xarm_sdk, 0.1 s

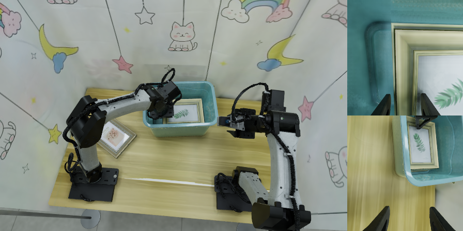R 184 -233 243, 34 50 -79, 92 0 40, 52. L 287 26 89, 24 -12 -96, 11 -98 15, 37. Camera -162 -40 955, 46 3 -89, 7 -100 1
right.set_servo_cartesian([184.2, -233.4, 243.0, 153.4, -27.3, 103.1])
right.set_gripper_position(474)
left.set_servo_cartesian([286.5, 26.3, 88.7, 171.2, -13.1, 8.5])
left.set_gripper_position(338)

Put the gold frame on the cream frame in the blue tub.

right.set_servo_cartesian([184.1, -233.4, 243.0, 153.5, -27.3, 103.0])
right.set_gripper_position(469)
left.set_servo_cartesian([286.4, 27.8, 129.6, 172.9, -13.6, 9.1])
left.set_gripper_position(343)
